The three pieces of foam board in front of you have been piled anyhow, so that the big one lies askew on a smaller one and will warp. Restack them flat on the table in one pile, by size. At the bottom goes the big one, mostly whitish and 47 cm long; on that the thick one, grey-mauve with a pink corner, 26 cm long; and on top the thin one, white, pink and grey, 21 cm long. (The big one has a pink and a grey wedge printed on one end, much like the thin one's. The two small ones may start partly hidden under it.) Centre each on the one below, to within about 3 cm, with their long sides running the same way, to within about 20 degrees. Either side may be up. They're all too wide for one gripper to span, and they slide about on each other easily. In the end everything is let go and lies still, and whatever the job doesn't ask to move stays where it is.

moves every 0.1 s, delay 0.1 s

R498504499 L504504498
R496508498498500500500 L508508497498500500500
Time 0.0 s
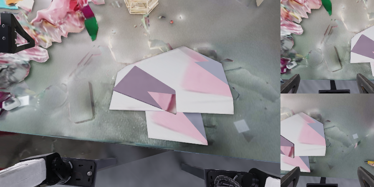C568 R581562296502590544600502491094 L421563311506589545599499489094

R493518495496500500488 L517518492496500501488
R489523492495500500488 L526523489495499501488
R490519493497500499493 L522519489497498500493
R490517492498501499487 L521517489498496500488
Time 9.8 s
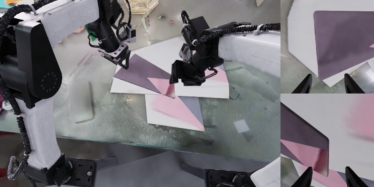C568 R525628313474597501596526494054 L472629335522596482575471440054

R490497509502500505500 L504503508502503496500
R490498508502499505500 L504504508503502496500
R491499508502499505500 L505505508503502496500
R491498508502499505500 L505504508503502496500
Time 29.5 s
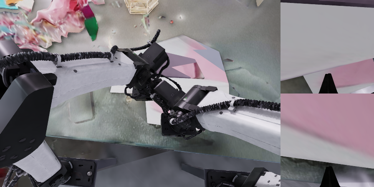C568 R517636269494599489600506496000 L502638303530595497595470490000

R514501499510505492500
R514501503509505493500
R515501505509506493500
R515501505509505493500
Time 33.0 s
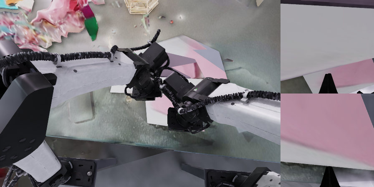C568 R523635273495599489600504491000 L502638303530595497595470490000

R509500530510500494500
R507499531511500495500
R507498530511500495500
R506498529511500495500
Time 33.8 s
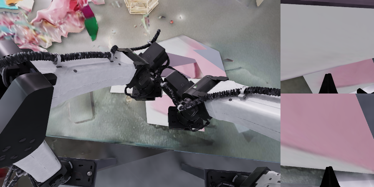C568 R523636275496599489600504492000 L502638303530595497595470490000

R507498520509500495500
R506498513507500495500
R506498508504500496500
R504499503502500497500
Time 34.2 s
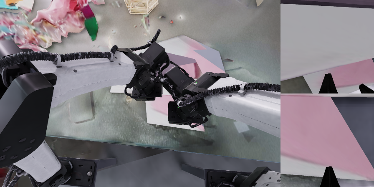C568 R524635280498600496600501492000 L502638303530595497595470490000

R503500500
hold
hold
R500500498
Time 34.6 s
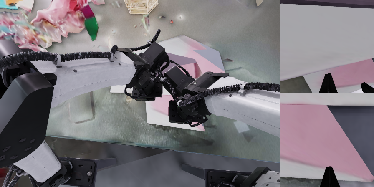C568 R525635281500600498600500492000 L502638303530595497595470490000

R500500498
R500500498
R500500498
R500500498
R500500498
R500500498
R500500498
R500500498
R500500498
R500500498
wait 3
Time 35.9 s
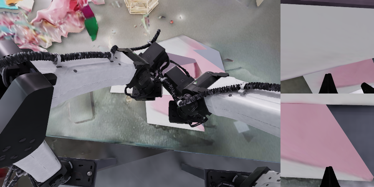C568 R525635281501600498600499492000 L502638303530595497595470490000

hold
R499501499
R499504500
R500506500
R499506500
R499506501
R499507501
R499508501
R499508501
R499509499
R499509497
R499509493
R499509490
R500510485
R500509480
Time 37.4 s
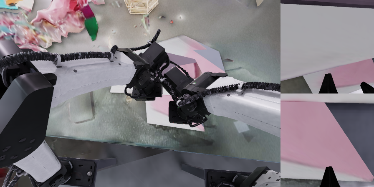C568 R525636281501600497600498492000 L502638303530595497595470490000

R499509475
R498508470
R500508467497500501500
R502508466496501501500
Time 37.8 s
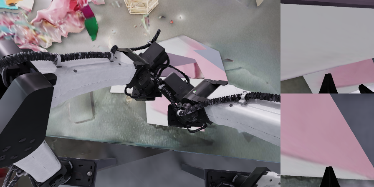C568 R524636278501600502600499492000 L502638303530595497595470490000

R503508471496501500500
R504508472495501500500
R504507473495501500500
R505507471495501500500
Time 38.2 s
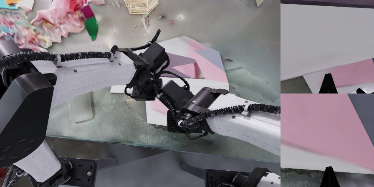C568 R523636274500600502600500492000 L502638303530595497595470490000

R505507474495501499500
R506508476496501499500
R506508476496501499500
R506508476496500499500
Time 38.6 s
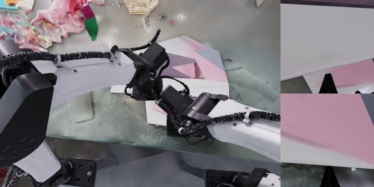C568 R523636271500600501600500492000 L502638303530595497595470490000

R505507479497501500500
R505506480497501500500
R506506482496501500500
R506507483496500500500
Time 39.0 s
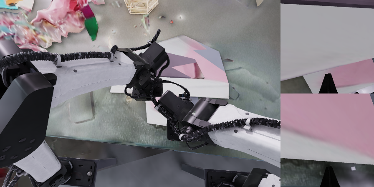C568 R523637268500600501600500492000 L502638303530595497595470490000

R506507485496500500500
R506507485496500500500
R500500500500500500500
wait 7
R500498499
R500496499
R501492502
R501488506500500502500
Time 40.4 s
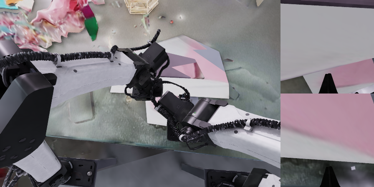C568 R523636268501600501600499492000 L502638303530595497595470490000

R503486517501500506500
R507486525501499510500
R510487535501499514500
R508488541502497517500
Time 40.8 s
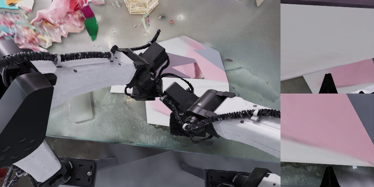C568 R526635273498600499599502488000 L502638303530595497595470490000

R501489536503495516500
R498491537504493516500
R497495535504493516500
R498497535503494515500
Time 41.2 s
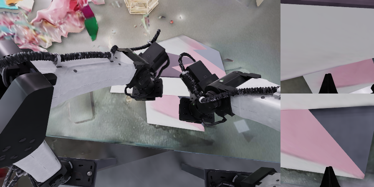C568 R531632282486599498598513487000 L502638303530595497595470490000

R497497527504495512500
R494497524505494510500
R493498522505495510500 L500501500
R496499523505496509500
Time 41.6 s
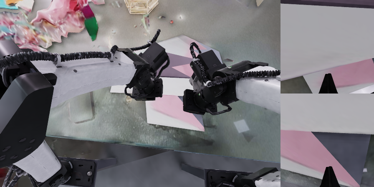C568 R532633289478598497597521488000 L502638303530595497595470490000

R496499522505497508500
R495498519505497507500 L499501499
R494498519505497506500 L499502499
R495500518505498506500 L499503499
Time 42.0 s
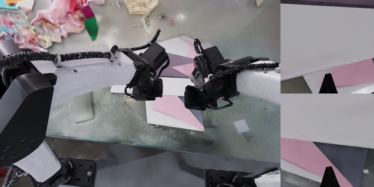C568 R533633292474597496596525489000 L502638303530595497595470490000

R496501518505498505500 L499503499
R496501517505498505500 L499504499
R495500516505498504500 L500504499
R495499515505499504500 L499504499
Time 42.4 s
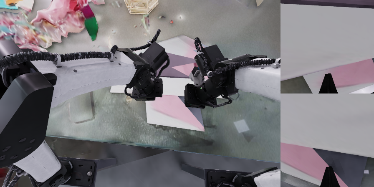C568 R533635294473596496596526489000 L502638303530595497595470490000

R495498513505499504500 L499504499
R496497512505499504500 L499504499
R496497511505499504500 L499504499
R496497511505499504500 L499504499
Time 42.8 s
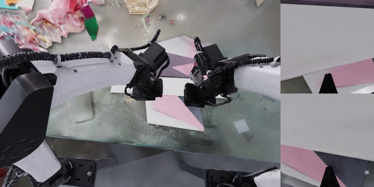C568 R533635295473596496596527490000 L503638303530595497595470490000

R496498510504499503500 L499504499
R497498507503499502500 L499503499
R498499504 L498503498
L498502498
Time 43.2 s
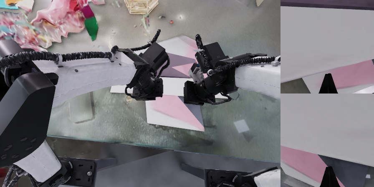C568 R532634297470595499595530492000 L503638303530595498595470490000

L498502498
L498502498
L498502498
L498502498
R501502500 L498502498
R501503503 L498502498
R501504505 L498502498
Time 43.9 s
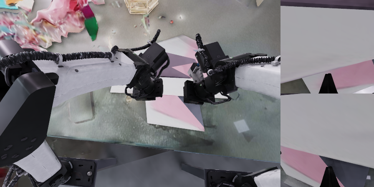C568 R532634298470595500595530492000 L503639303530595497595470490000

R500502510 L498502498
R500500514 L498502498
R500499517 L498502498
R501500517 L498502498
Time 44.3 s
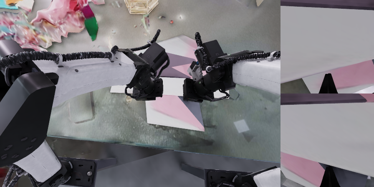C568 R532635301470595500595530491000 L503639303530595497595470490000

R502500517 L498502498
R503500518 L498502498
R503499517 L498502498
R503500514 L498502498
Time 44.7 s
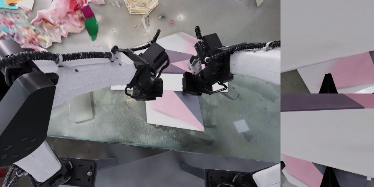C568 R532635307469595500595531491000 L503639303530595497595469490000

R503500510 L498502498
R503501508 L498502498
R503501506 L498502498
R503501507 L498502498
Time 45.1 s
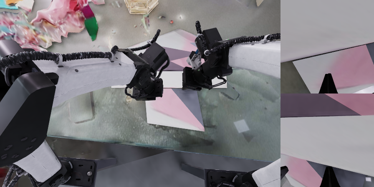C568 R533635311469595501595531492000 L503639303530595497595469490000

R503502504 L498502498
R503502503 L498502498
R503502501 L498502498
R503502500 L498502498
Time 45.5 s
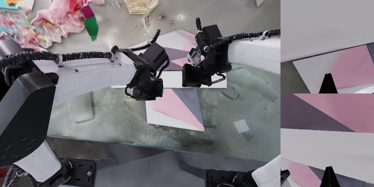C568 R533635315468595502595532492000 L503639303530595497595469490000

R503502497 L498502498
R502502495497499499500 L498502498
R502502494497499499500 L498502498
R502502494497500499500 L498502498
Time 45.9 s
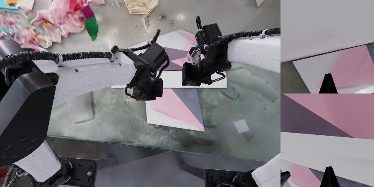C568 R533635316468595503595532493000 L503639303530595497595469490000

R502502494497500499500 L498502498
R502502494497500499500 L498502498
R502502494497500499500 L498502498
R502502495 L498502498
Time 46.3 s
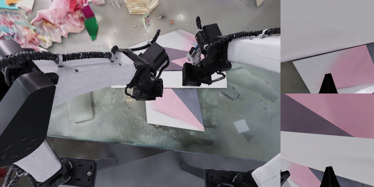C568 R533635315469595502595531493000 L503639303530595497595469490000

R501502496 L498502498
R501502497 L498502498
R501502498 L498502498
R501502498 L498502498
R501501498 L498502498
R501501498 L498502498
R501501498 L498502498
R501501498 L498502498
R501501498 L498502498
R501501498 L498502498
R501501498 L498502498
R501501498 L498502498
R501501498 L498502498
R501501498 L498502498
R501501498 L498502498
R501501498 L498502498
R501499498 L498500498
R501497497 L498498498
R502492495499500499514 L497493497500500501514
R503488492500499499506 L497488496500499501506
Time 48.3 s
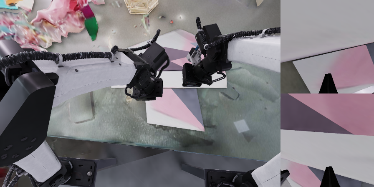C568 R533635315469595500595531492001 L503639303531595497595469490001

R508485485500498498505 L493485493500498502505
R514483479502497497500 L487482490501496504500
R520482472504495496509 L484481485502494505509
R523481472507494496509 L482480483503493506509
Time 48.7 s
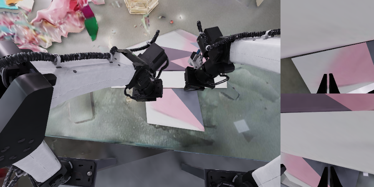C568 R535635308470595494595529492006 L502638301531595496595469492006

R518481485509495498505 L486481488504494505505
R515483491511495498508 L489482491505495504508
R512487495510495498507 L490484493505495504507
R511489494510495498500 L489485493505495504500
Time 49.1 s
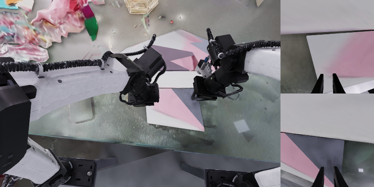C568 R541633298473596491596527496017 L498637297528596497596472498017

R510488498510496499500 L492485495505496503500
R507488502510497499500 L494485497505497502500
R506489504510497499500 L494486498505497502500
R505490504510497499500 L495487499505498502500
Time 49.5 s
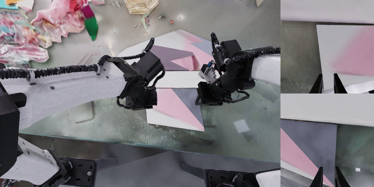C568 R544633294474596491597526499019 L496637294526597498597474501019

R506491503510498499500 L495487499505498502500
R506491504510498499500 L496486499505498501500
R505490506511498499500 L497486499505498501500
R503491509511498499500 L498487501506499501500
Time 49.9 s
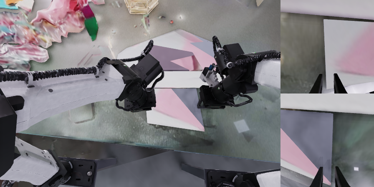C568 R546633291475596490597525501019 L494637293524597498597476503019

R502492511511499499500 L499488502506499500500
R501492513511499500500 L499488503506499500500
R501491514511500500500 L500487504506499500500
R501491515511500500500 L502485506506500499500
